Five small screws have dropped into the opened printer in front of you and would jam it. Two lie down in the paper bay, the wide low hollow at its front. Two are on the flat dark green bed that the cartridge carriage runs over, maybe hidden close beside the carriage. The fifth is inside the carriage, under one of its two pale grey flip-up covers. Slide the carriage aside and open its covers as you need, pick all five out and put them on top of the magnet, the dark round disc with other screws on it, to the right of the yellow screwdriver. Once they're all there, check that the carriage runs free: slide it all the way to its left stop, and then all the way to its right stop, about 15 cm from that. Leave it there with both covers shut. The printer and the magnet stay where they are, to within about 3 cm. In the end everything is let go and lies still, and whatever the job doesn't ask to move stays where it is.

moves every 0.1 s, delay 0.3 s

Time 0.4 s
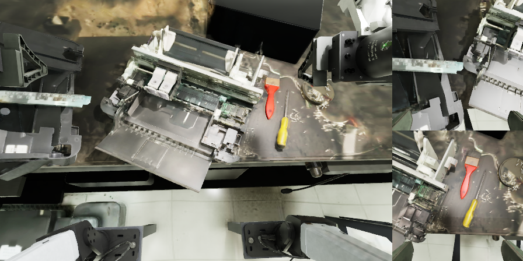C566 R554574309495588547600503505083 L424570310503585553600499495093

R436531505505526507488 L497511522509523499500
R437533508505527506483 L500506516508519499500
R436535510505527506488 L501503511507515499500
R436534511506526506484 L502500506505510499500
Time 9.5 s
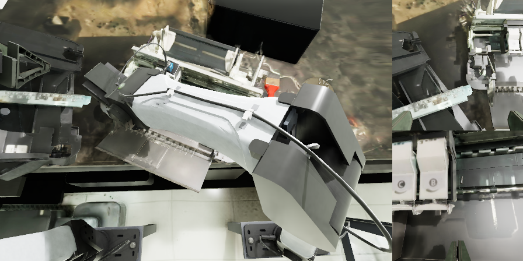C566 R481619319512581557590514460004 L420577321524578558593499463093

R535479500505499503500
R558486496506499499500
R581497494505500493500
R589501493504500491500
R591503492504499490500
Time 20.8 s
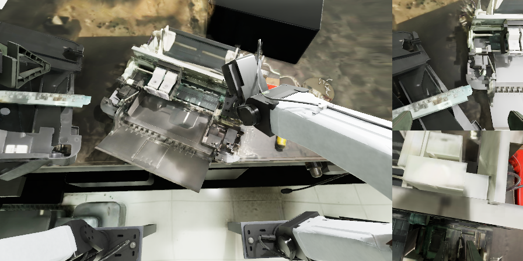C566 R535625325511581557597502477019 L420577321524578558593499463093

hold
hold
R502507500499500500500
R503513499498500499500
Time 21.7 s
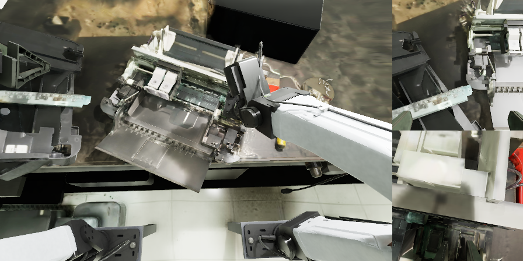C566 R535626325511581557597503478019 L420576321524578558593499463093

R501516498495500498500
R500513498496500498500
R500511499497500498500
R500509499
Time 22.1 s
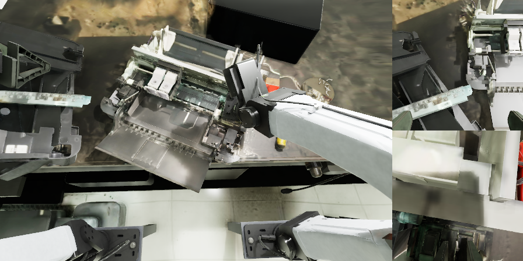C566 R536629325512583555597501478019 L420576321524578558593499463093

R500509499
R500509499
R500509499
R500506499
R500502500
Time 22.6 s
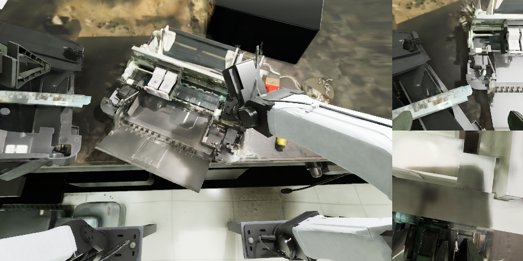C566 R536630324512583554597500478019 L420576321524578558593499463093

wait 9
R500501500500500500495
R500501500500500500495
R500501500499500499493
R501500500499500499494
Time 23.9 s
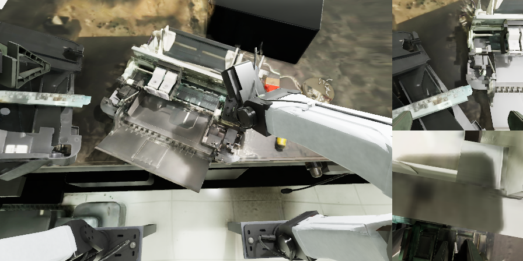C566 R536631324512584553597500478017 L420576321524578558593499463093

R501500500500500499495
R502500500500501499495
R502500500499501499495
R503500500
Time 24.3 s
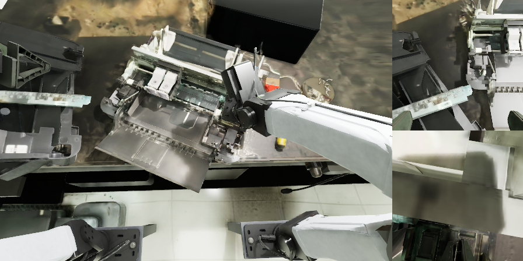C566 R535631324511584553598500478007 L420576321524578558593499463093

R501489501503501500500
R499477502507501502500
R497465500511501504506
R495453499515501506500
R494453498515500507500
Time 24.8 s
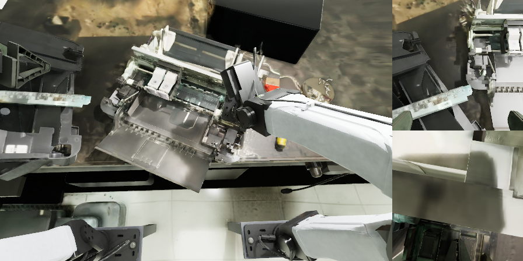C566 R536631324512584553598499478004 L420576321524578558593499463093

R493462496512500507500
R494475495508500506500
R495482495506500505500
R495487495505500504500
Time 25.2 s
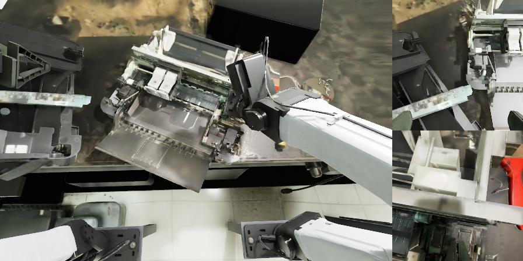C566 R535618325510577563597506478004 L420576321524578558593499463093

R495490496504500504500
R496492496503500504500
R496493497503500504500
R496493497503500504500
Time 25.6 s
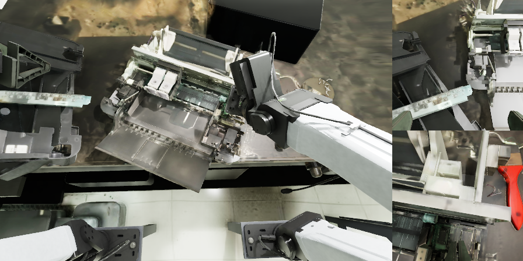C566 R535615324509575566597508478004 L420576321524578558593499463093

R496492497503500504500
R496493498503500503500
R496496499
R497499500
hold
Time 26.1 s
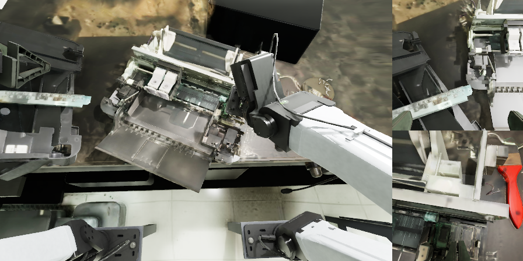C566 R535614323508574567597510478004 L420576321524578558593499463093

hold
hold
hold
R508493494503503503500
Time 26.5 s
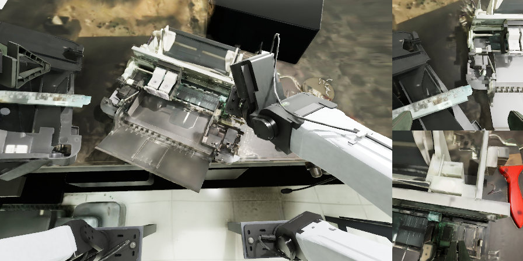C566 R534613323507573568597511478004 L420576321524578558593499463093

R517486489506506505500
R535479489510511508500
R550476492513515510500
R565489506506511505500
R569502519497505500500
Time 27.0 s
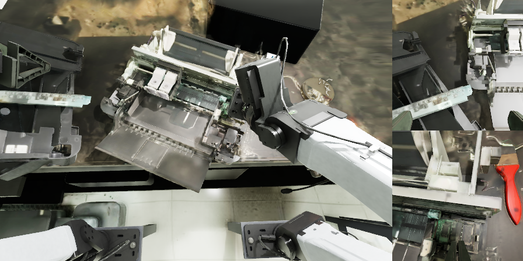C566 R538609320507569572595517475004 L420576321524578558593499463093

R567516530490497495500
R561517538488491493500
R558508546492488493500
R560505550494487492500
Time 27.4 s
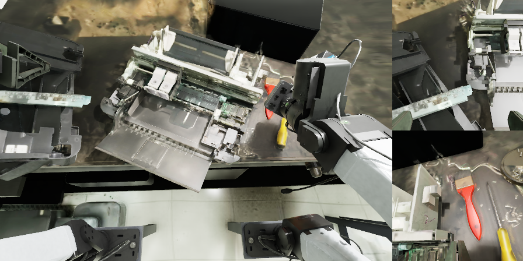C566 R564610323519569570588520457004 L420576321524578558593499463093

R561507549494488492500
R562508549493488492500
R559510546493489492500
R556512541493490492500
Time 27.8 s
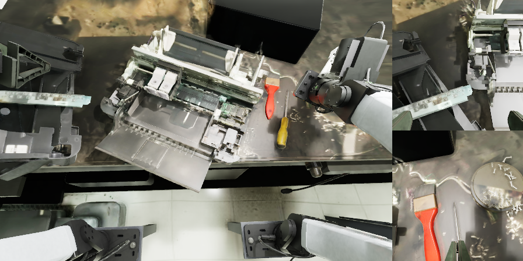C566 R586616336521575562590510458004 L420576321524578558593499463093

R542522530492491496500
R531529521492493499500
R517531512492494501500
R509529507494495502500
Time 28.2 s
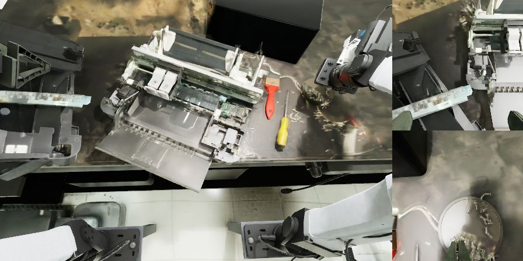C566 R605622348523579556593500462004 L420576321524578558593499463093

R505520505496496502500
R505513506498497502500
R506506507
R506502507
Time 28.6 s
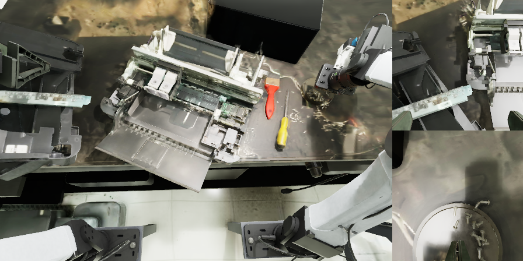C566 R607633349519585549594499465004 L420576321524578558593499463093

R506500507
R506499507
R506499507
R507499507
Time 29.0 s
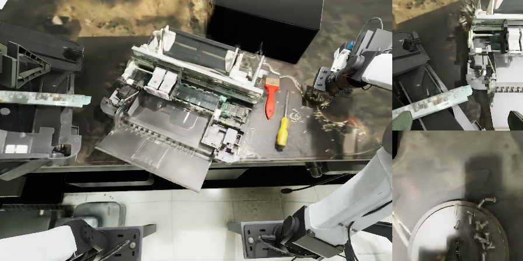C566 R607634349519586548594499466004 L420576321524578558593499463093

R505500505
R502501502
hold
hold
hold
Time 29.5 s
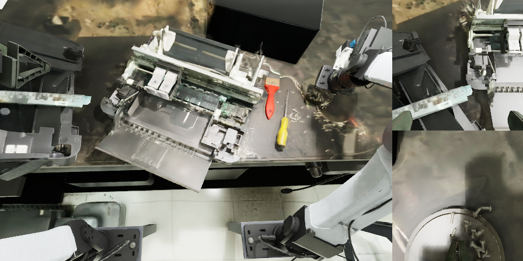C566 R608634351518585549594500467004 L420576321524578558593499463093

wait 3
R501500500500500500514
R501500500500500500509
hold
hold
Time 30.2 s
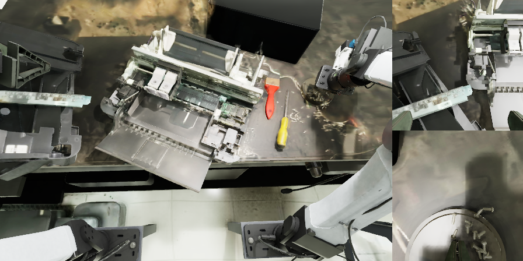C566 R608634351517585550595500468009 L420576321524578558593499463093

R500487501502500499500
R501475503505500497500
R490458498510501497500
R479442492514501496500
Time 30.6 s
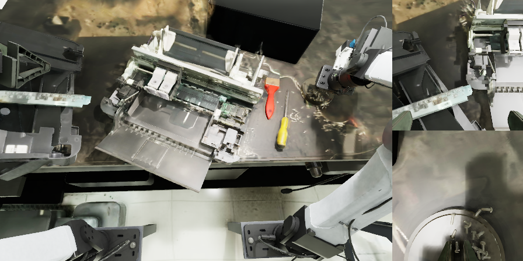C566 R608634351517585549595500467013 L420576321524578558593499463093

R456442478516502499500
R436456467514502503500
R424475458510503507500
R425483455508505509500
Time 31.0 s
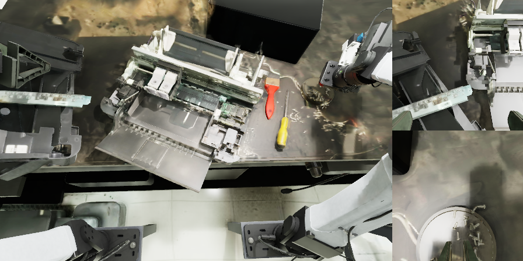C566 R605621349520578559595500467013 L420576321524578558593499463093

R430483455509507509500
R433482455510508509500
R433485457510509509500
R434487460509510509500
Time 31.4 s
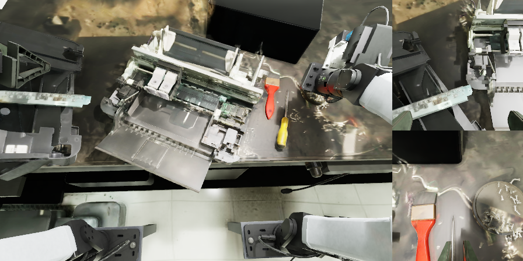C566 R578612337512573567595510471013 L420576321524578558593499463093

R433492467506511508500
R435494473504513507500
R436497483499514505500
R438492495497514503500
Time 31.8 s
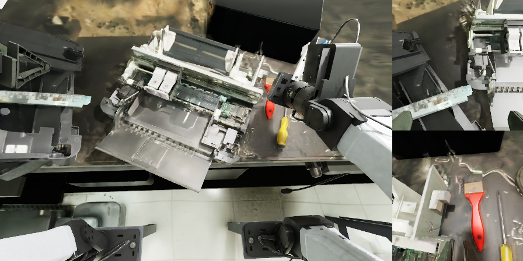C566 R550605326504567574595521476013 L420576321524578558593499463093

R435485512497514502506
R433484520498512502506
R432488524498511502506
R432492524497509502500
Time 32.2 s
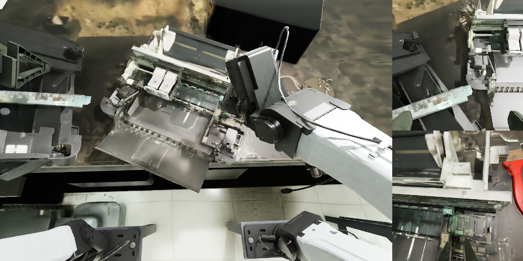C566 R524606321506575566594518472015 L420576321524578558593499463093

R444507522496508500500
R455521520494507497500
R478533514494506494500
R491538511495505493500
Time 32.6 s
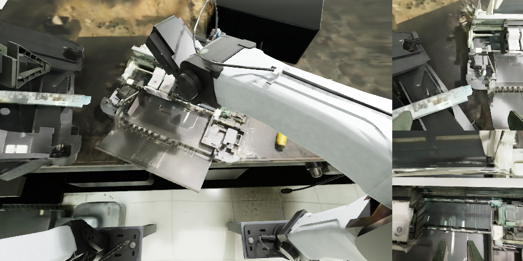C566 R500606329509581558593514466021 L420576321524578558593499463093

R500532506496503494500
R502524505498503495500
R501515503499502496500
R501509504500502497500
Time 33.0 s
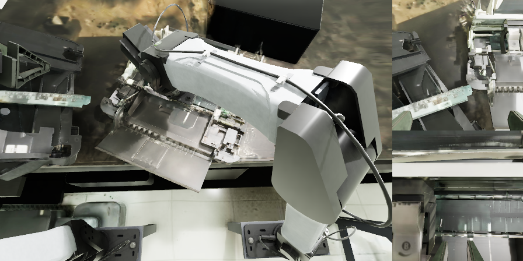C566 R494620332517586548593502463021 L420576321524578558593499463093

R502503503
R503500502
R503498502502502499500
R503498502502502499500
